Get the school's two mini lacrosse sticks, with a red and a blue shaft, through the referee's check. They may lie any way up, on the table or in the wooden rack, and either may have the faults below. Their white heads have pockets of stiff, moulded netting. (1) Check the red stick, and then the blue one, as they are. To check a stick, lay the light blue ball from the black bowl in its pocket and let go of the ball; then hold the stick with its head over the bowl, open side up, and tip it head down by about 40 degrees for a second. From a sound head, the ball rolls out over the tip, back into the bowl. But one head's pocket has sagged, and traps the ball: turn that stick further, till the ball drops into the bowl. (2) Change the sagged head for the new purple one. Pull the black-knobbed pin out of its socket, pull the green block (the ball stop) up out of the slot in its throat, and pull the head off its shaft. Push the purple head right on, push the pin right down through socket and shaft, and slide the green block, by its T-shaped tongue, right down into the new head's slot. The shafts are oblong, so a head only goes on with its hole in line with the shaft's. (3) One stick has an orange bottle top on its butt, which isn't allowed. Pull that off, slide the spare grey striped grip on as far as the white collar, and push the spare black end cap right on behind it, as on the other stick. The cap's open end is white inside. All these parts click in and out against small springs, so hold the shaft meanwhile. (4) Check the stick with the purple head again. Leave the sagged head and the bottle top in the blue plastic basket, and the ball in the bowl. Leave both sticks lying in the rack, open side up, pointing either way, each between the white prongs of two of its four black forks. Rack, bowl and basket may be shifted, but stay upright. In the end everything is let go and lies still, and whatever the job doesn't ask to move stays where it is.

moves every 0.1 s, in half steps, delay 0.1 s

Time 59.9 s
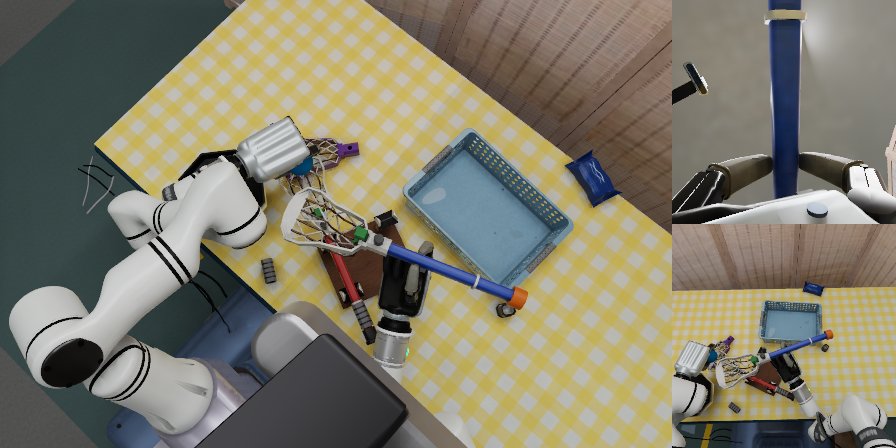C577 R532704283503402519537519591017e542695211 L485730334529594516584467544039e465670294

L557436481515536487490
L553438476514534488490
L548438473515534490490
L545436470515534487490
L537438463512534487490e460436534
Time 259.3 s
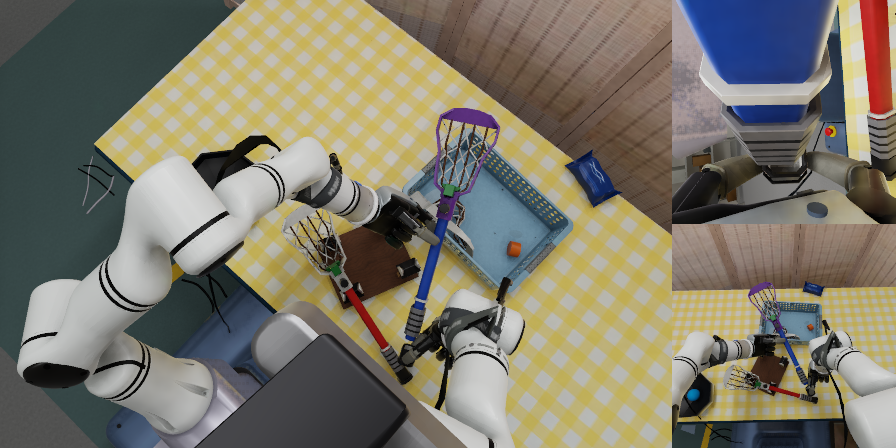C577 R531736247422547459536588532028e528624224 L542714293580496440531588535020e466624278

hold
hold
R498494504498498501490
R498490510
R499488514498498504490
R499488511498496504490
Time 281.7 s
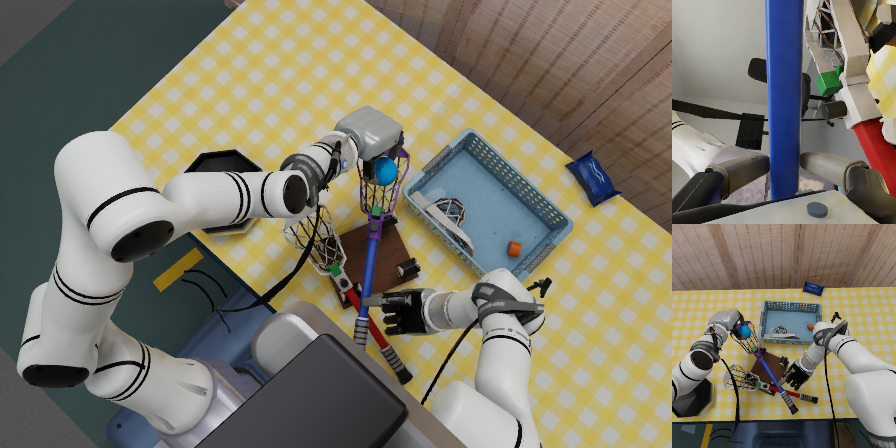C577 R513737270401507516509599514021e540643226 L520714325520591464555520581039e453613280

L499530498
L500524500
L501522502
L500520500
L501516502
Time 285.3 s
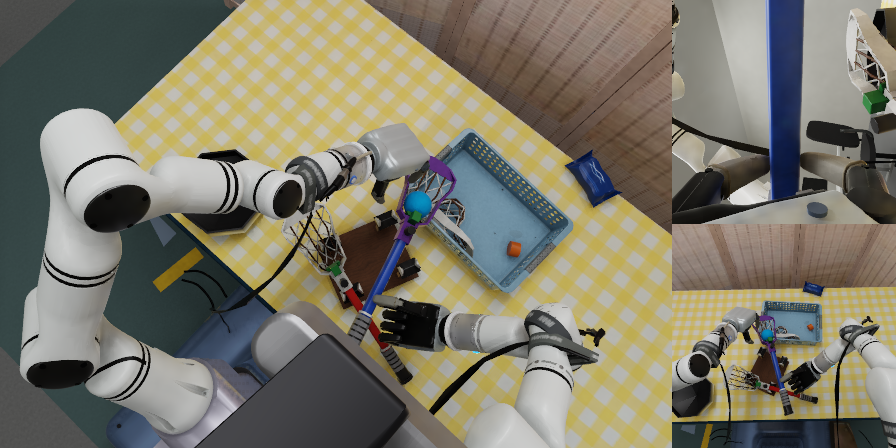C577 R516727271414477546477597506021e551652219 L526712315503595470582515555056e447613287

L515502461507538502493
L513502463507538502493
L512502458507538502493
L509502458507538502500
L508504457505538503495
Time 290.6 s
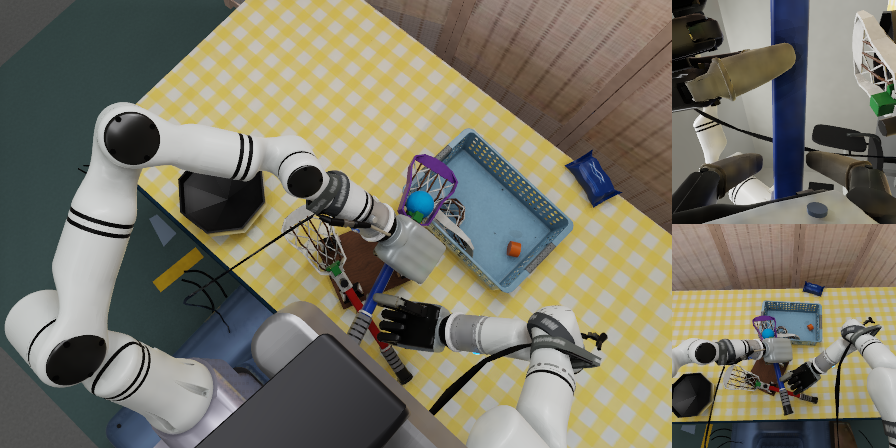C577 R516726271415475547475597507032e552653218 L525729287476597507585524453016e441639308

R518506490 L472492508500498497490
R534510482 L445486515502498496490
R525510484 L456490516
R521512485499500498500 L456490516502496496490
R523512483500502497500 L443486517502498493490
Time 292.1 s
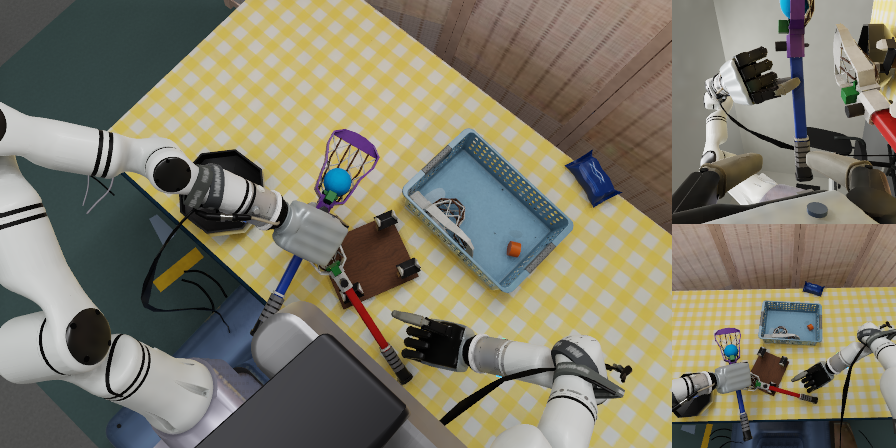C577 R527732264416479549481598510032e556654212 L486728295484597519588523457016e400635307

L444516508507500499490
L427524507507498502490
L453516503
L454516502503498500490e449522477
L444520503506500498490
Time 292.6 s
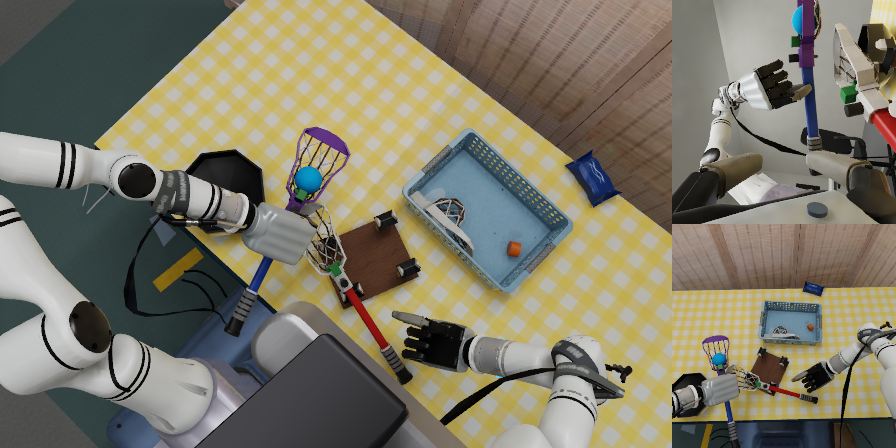C577 R527732264416479549481598510032e556654212 L474732297484596524588525459016e387638303

L428528501
L453518498
L455518493499496498490
L444522493
L427530486496496498490
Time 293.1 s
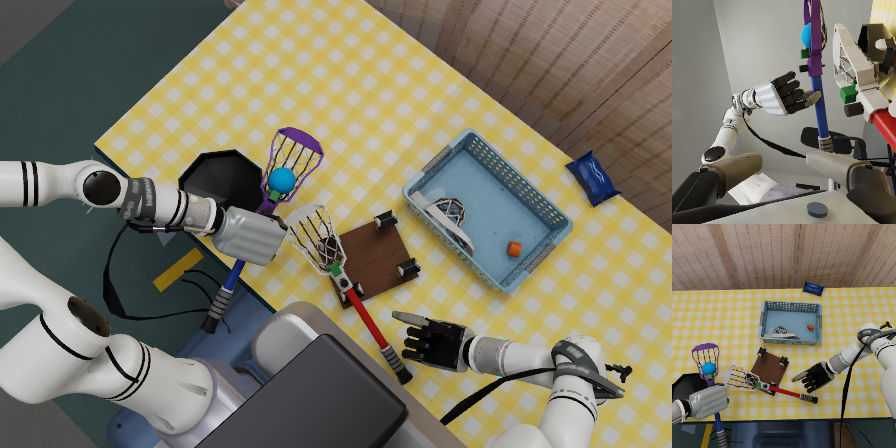C577 R527732264416479549481598510032e556654212 L460737298486595528588525460016e374645294

L455518491
L457514484492494496490
L448516476490496495490
L435522466485494495490
L461512478490496495490
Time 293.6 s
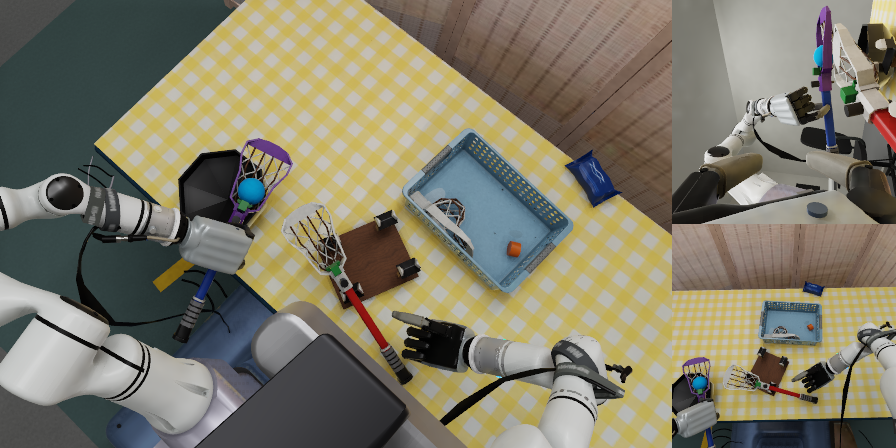C577 R527732264416479549481598510032e556654212 L446742294488596523590521461016e362652280

L463510471488494495490
L455512462484494493490
L442516450478492493490
L467508468485494495490
L473506471486494493490
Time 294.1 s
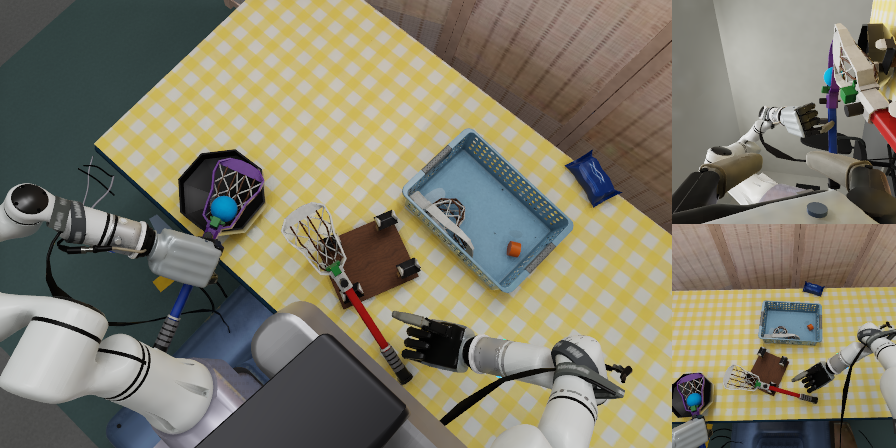C577 R527732264416479549481598510032e556654212 L434746286491599512592513463016e357656267

L470506468485496492490
L466508463484496493490
L476504468486496493490
L489500481492496496490
L491500484493498498490
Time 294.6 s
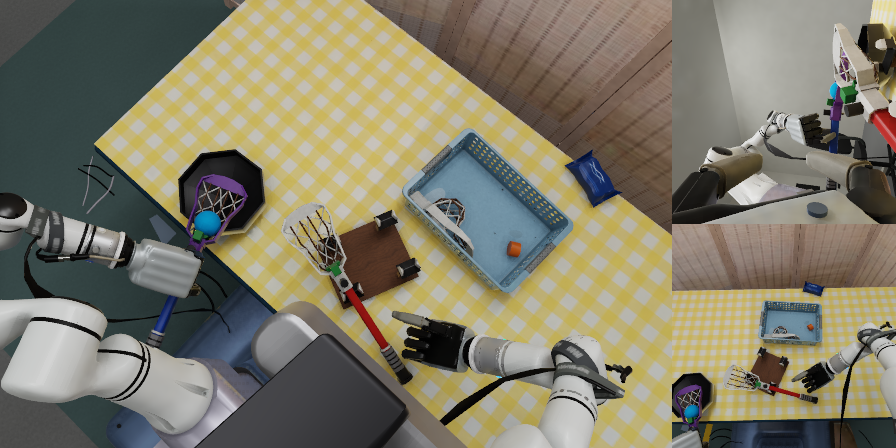C577 R527732264416479549481598510032e556654212 L427747280495600502593505465016e356659261

L490500485492498496490
L489502483492498496490
L491500484493498495490
L493500485495498497490
L491500487493498498490
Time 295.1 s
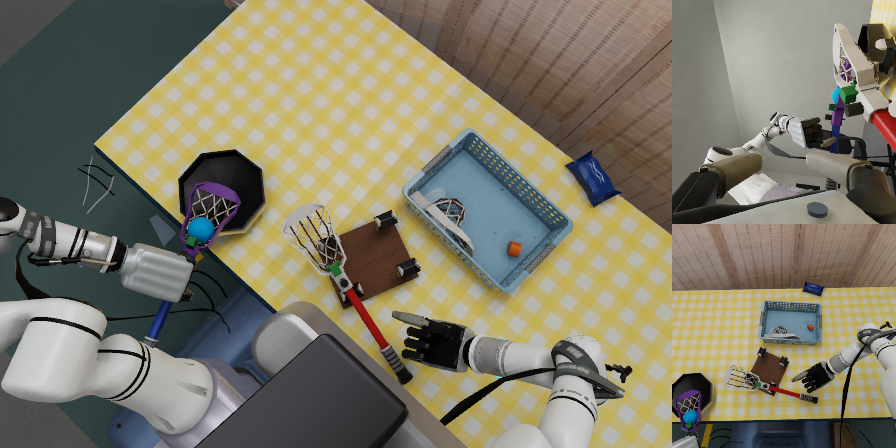C577 R527732264416479549481598510032e556654212 L424748277497600498594502466016e356659260

L493500485495498497490
L495500488495498497490
L501498492
L503498497
L505496496
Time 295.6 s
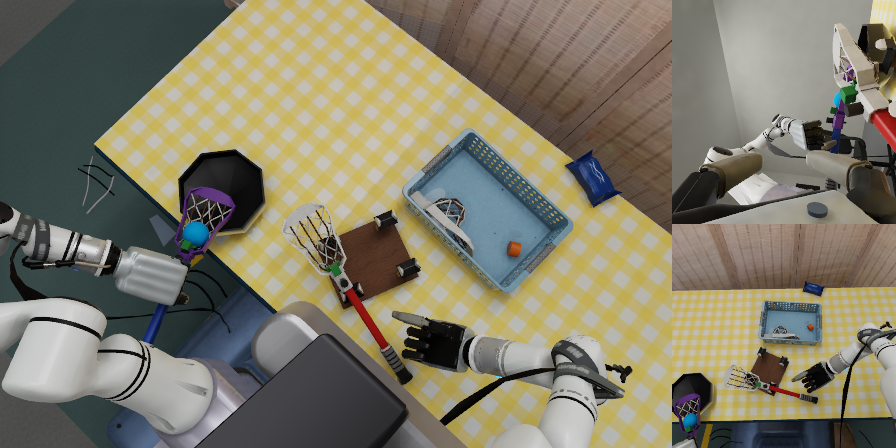C577 R527732264416479549481598510032e556654212 L422749276498600495594501467016e356660259

L505496496
L505496496
L503498497
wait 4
L503484503488500502490
L505468509478498505490
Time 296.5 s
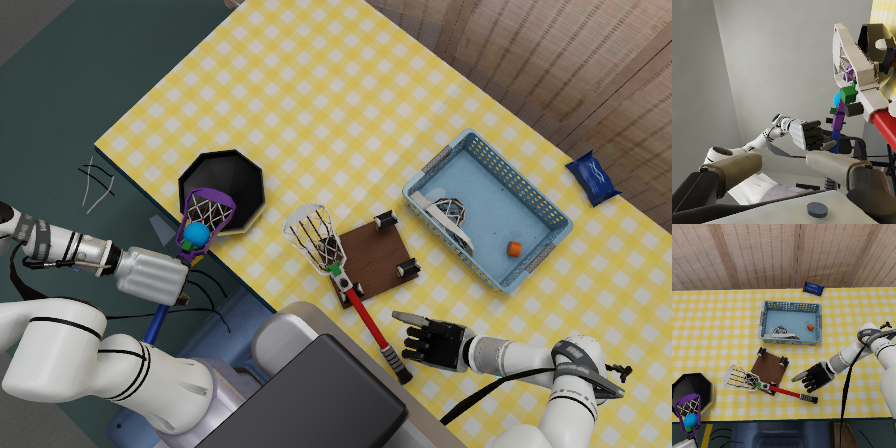C577 R527732264416479549481598510032e556654212 L423748275498600492595499468016e356660260

L506462519475500505490
L504462520475500505490
L505464522474500506490
L505464525474500506490
L506464529475502508490
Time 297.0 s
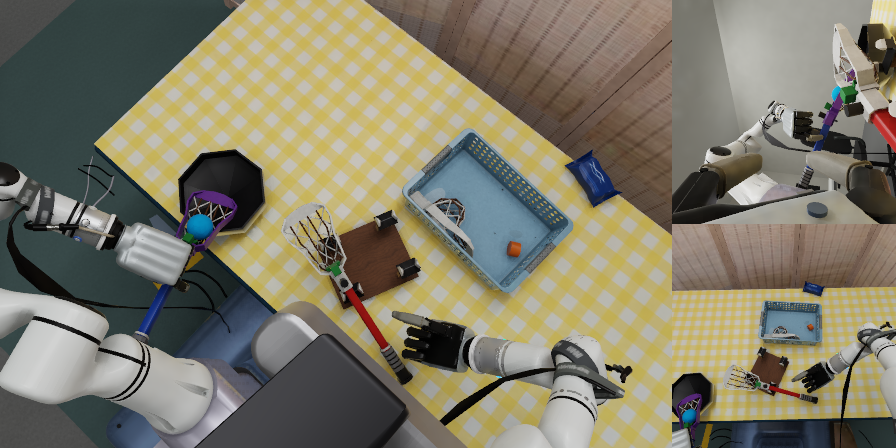C577 R527732264416479549481598510032e556654212 L424738279494595468595496470016e359656272

L508464528477502509490
L509466529477502509490
L509468532475502508490
L510470536474502509490
L513470537474502509490
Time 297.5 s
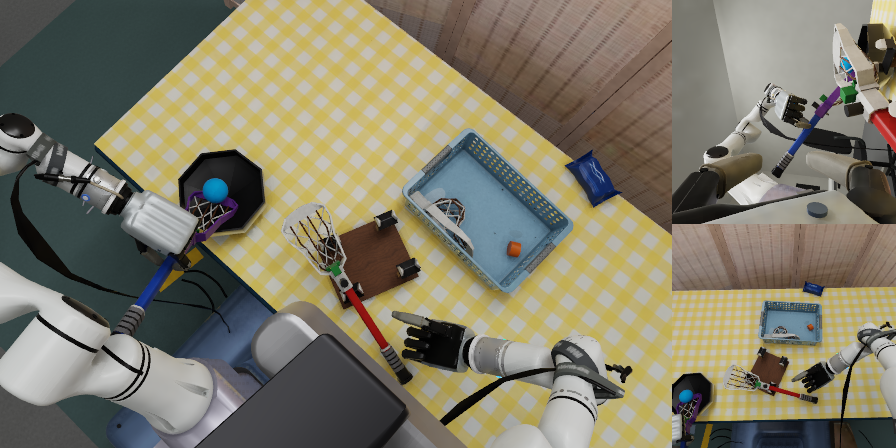C577 R527732264416479549481598510032e556654212 L426730286486583446596497471016e366656286

L509482523485502504490
L504494507
hold
hold
hold
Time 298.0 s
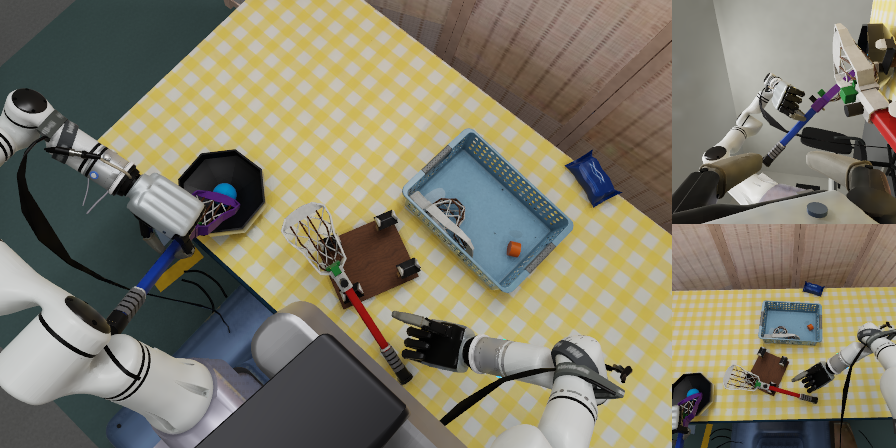C577 R527732264416479549481598510032e556654212 L428727289484578439595497470016e370658293

hold
hold
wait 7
R496494483498504501500 L514480501507498499490
R491488465496506501500 L528460502513496500490
R493486467494506500500 L553470513520494499490
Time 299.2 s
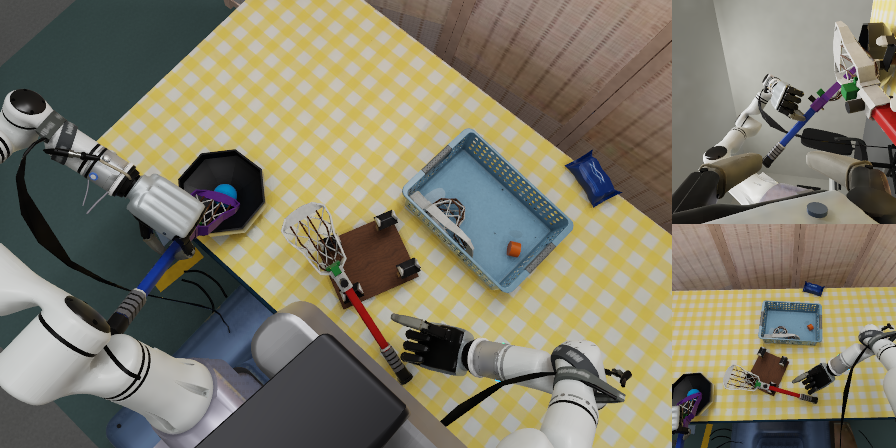C577 R527732262416479551481598509033e557652211 L429724289484579441596498471016e370655292

R496490474 L566496522524494498490
R496492477499504498500 L573506524527492498490
R497496484 L545502516517494499490
R500498494 L545500516514494498490
L561506522516492497490
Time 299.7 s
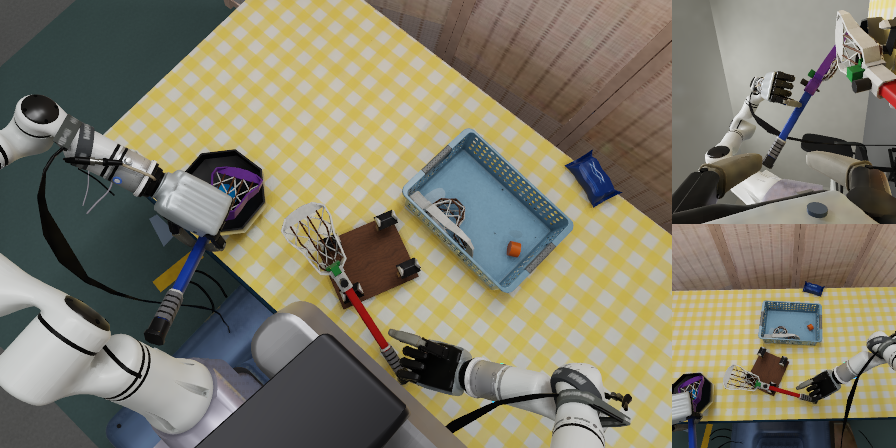C577 R525729256418480554481598508033e558644207 L443723292487588455597501475016e369648290

L575506526520492496490
L551504517514494498490
L551502517512492498490
L563502522513490497490
L575502526515488493490
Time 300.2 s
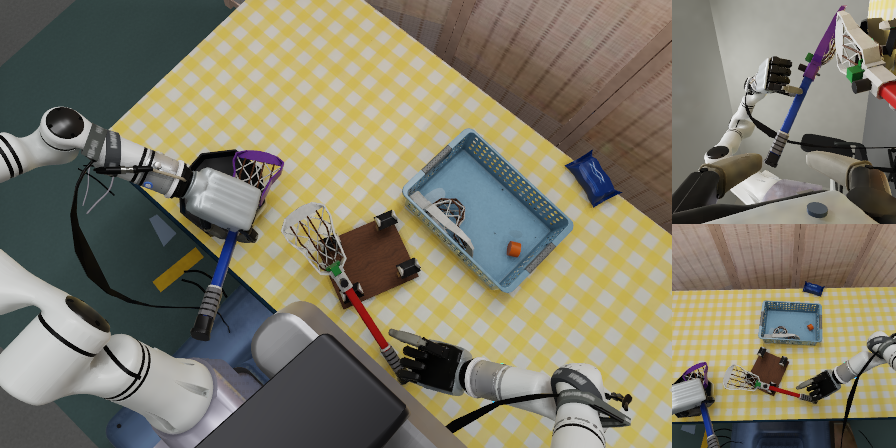C577 R526729256418480554482598508033e558644207 L457724297491593466598503482016e371648291

L551502517510492494490
L551500517507490496490
L564502519509486495490
L575500523510486494490
L551500517506490495490
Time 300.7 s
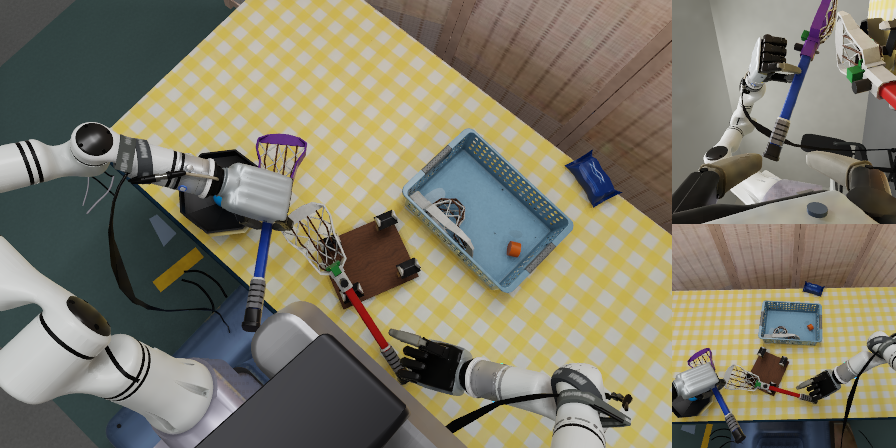C577 R526729256418480554482598508033e558644207 L472725302498596473600499492016e374650296

L554500517508490494490
L564504519508486494490
L576502522508484494490
L553502516506490495490
L551502514507488496490
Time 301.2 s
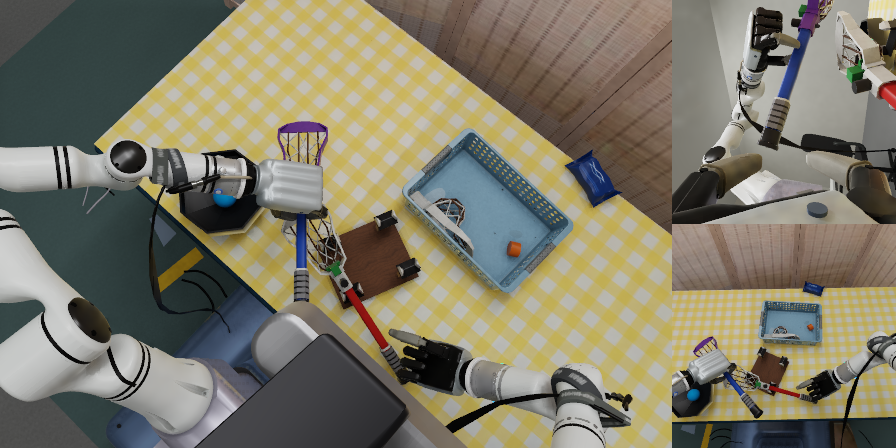C577 R526729256418480554482598508033e558644207 L486726306506598479600495503016e381654302

L562506518507484496490
L576506522508482494490
L551504514505488496490
L552506511503486497490
L564510517506482498490
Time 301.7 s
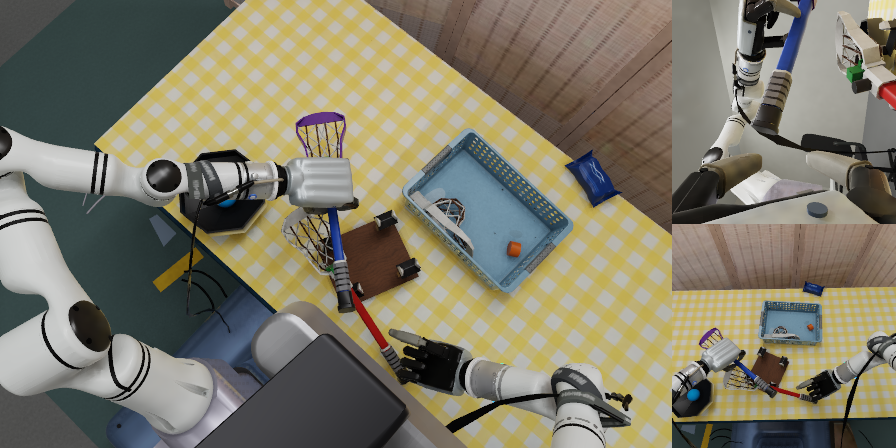C577 R526729256418480554482598508033e558644207 L500728310510598484599492515016e391658309

L575512515507480496490
L552508511506486498490
L549516505507488502490e575504517
L559526502510484505490e604506517
L571528497514484507490
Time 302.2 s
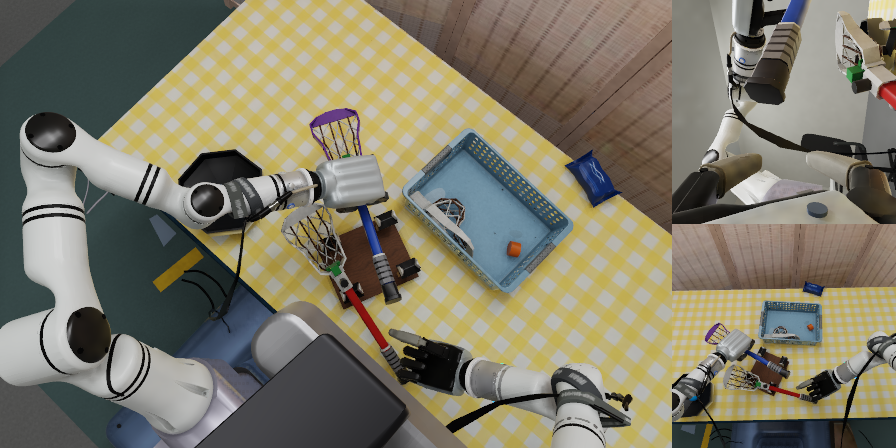C577 R526729256418480554482598508033e558644207 L514732313512599491595491529016e408663314

L547518497508490504490
L535522491508492506490
L532532488509492511490
L536532480508494512490
L530524485506494508490
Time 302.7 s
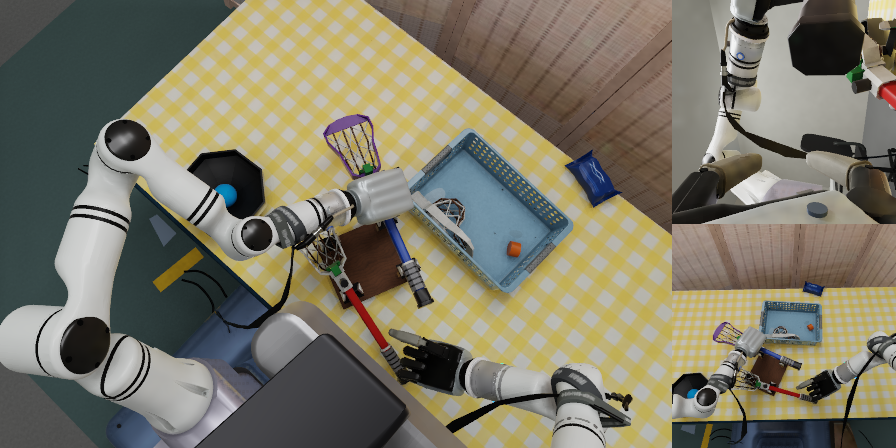C577 R526729256418480554482598508033e558644207 L524740311505600499593496536016e429667314

L517512496505494503490
L507512496
L506514500
L506516498
L506512498503500500490
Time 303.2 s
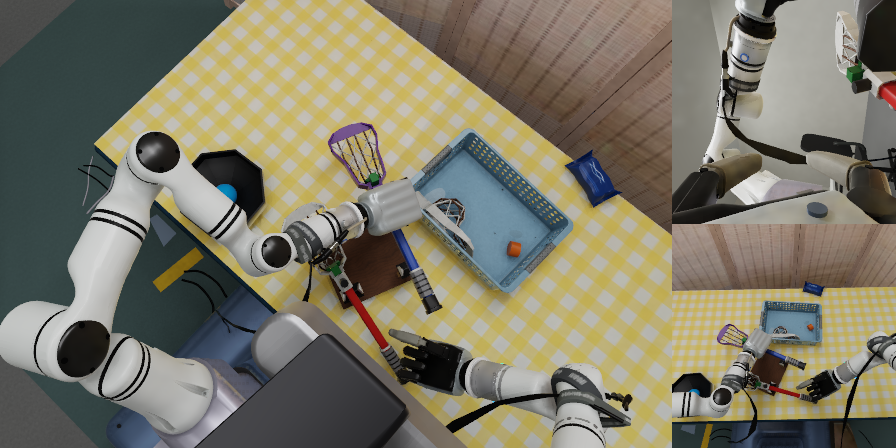C577 R526729256418480554482598508033e558644207 L527744309502600501592498538016e437671312

L504512499
L506510500
L507510499503498500490
L506506500
L504500502
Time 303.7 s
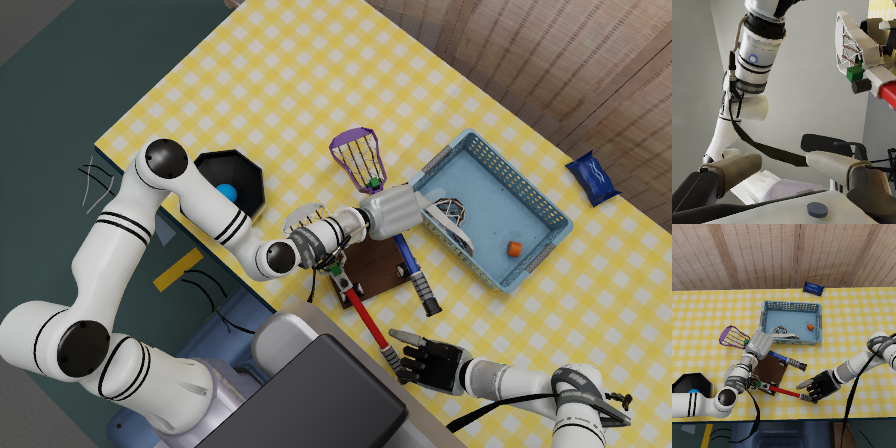C577 R526729256418480554482598508033e558644207 L528748308501600502592498539016e438674311

L503498503
L503496503
L503496503
L503496503
L501498502
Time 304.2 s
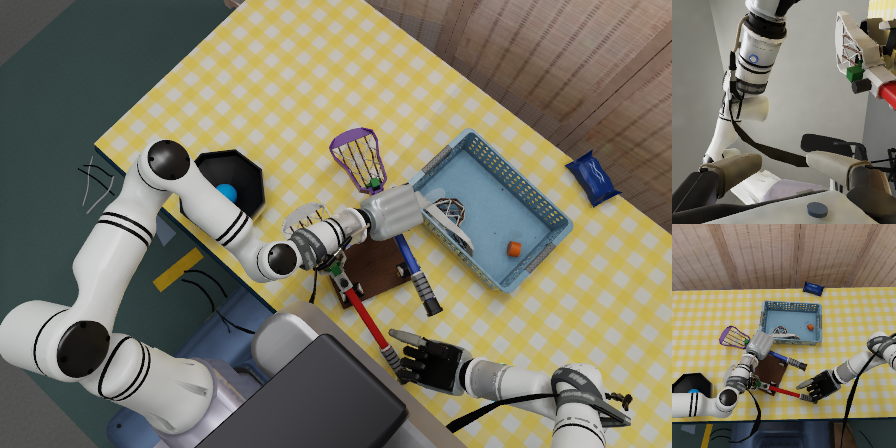C577 R526729256418480554482598508033e558644207 L528748308501600502592498539016e439674310

hold
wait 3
L502512499
L502522499
L499526498500502503490
L499522498
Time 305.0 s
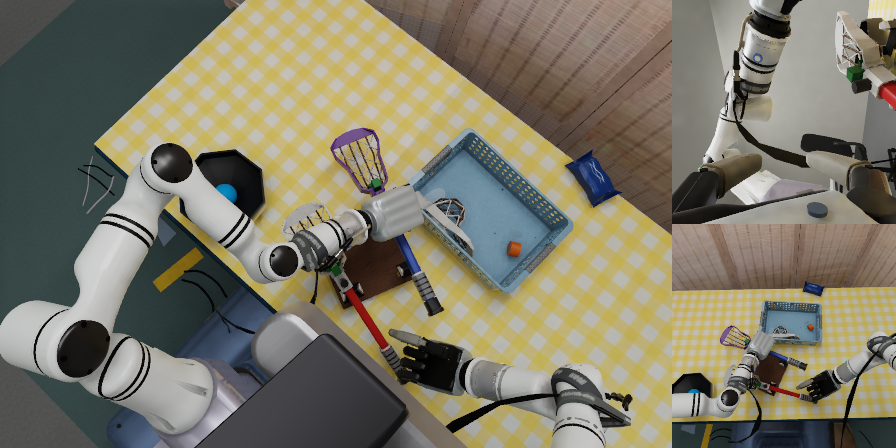C577 R526729256418480554482598508033e558644207 L529750308501600503592498539016e439676310

L499516498
L497516497
L497518500
L497518500
L499516498
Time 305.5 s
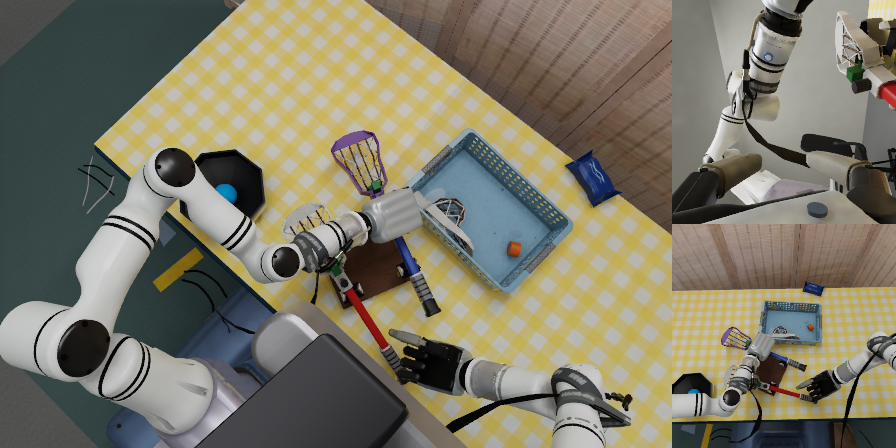C577 R526729256418480554482598508033e558644207 L529754308500600503592498538016e439678309

L499510498500500500538
L499504498500500500538
L497502500498500501526
L496504498498500501506
L497504500
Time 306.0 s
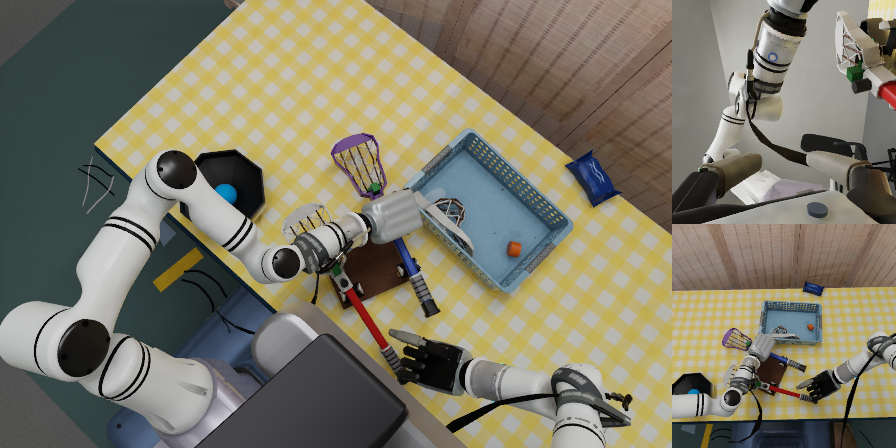C577 R526729256418480554482598508033e558644207 L529755308501600504592498538043e439680308

L499504498
L496504498
L496504498
L499502498
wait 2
R495498491498514510500 L500480500
R490496482497526518500 L500462500
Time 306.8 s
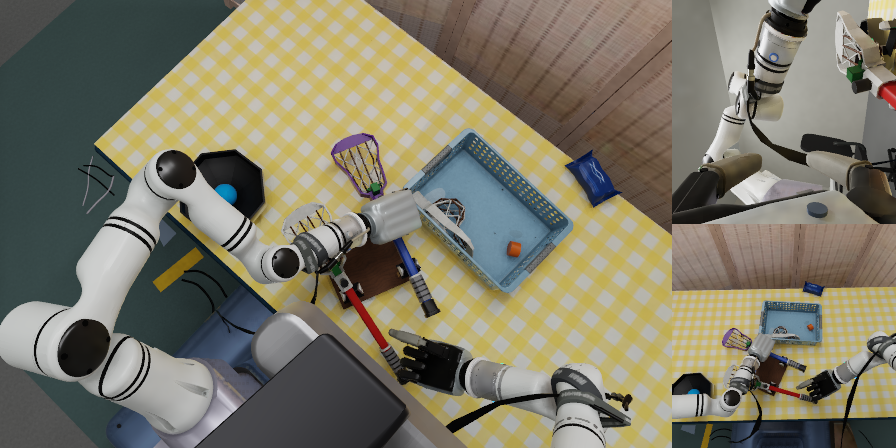C577 R525729256419480555481598508033e558644206 L528755307500600503592499538043e439679309

R489494475497532521500 L503450503
R489492478497534521500 L503454503
R488494479497536521500 L501472502
R488498479497536521500 L501488502
R484504482496536520505
